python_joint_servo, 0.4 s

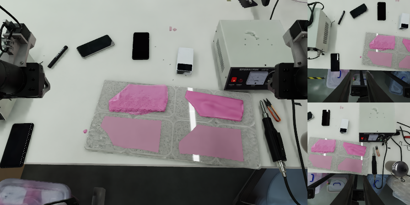R joints -13 75 99 -83 -7 -12, 277 -271 322, 51 2 -86, 2 -100 -1, 22. L joints 13 76 98 -84 6 10, 275 279 307, 46 1 -89, 3 -100 1, 34. Camera 1 3 701, 51 1 -86, 2 -100 0
right.servo_j([-0.228, 1.315, 1.732, -1.453, -0.117, -0.210])
right.gripper.move(0.022)
left.servo_j([0.230, 1.334, 1.705, -1.458, 0.112, 0.171])
left.gripper.move(0.034)

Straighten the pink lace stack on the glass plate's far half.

left.servo_j([0.229, 1.339, 1.693, -1.451, 0.113, 0.165])
